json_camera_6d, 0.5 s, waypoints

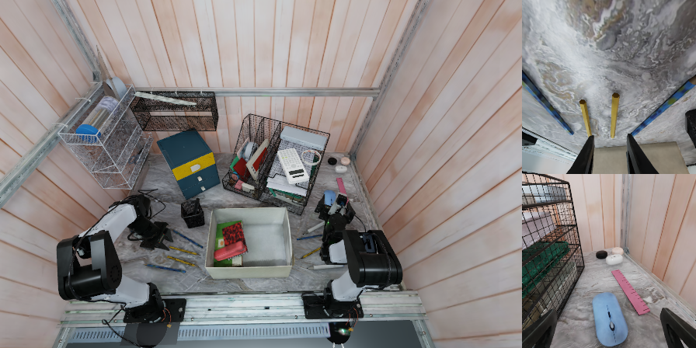R 307 111 897, 33 -66 67, 94 29 -18, 97. L -362 276 852, 33 66 67, 26 -75 61, 31. Camera 886, 0 -63 -77
{"right": {"position": [0.307, 0.111, 0.897], "rotation": [0.078, -0.690, -0.720, 0.940, 0.291, -0.177], "gripper": 0.097}, "left": {"position": [-0.362, 0.276, 0.852], "rotation": [-0.908, 0.027, 0.417, 0.259, -0.747, 0.613], "gripper": 0.031}}

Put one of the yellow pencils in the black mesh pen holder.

{"right": {"position": [0.307, 0.111, 0.897], "rotation": [0.078, -0.689, -0.720, 0.940, 0.291, -0.176], "gripper": 0.097}, "left": {"position": [-0.356, 0.298, 0.888], "rotation": [-0.911, 0.040, 0.410, 0.244, -0.750, 0.614], "gripper": 0.031}}
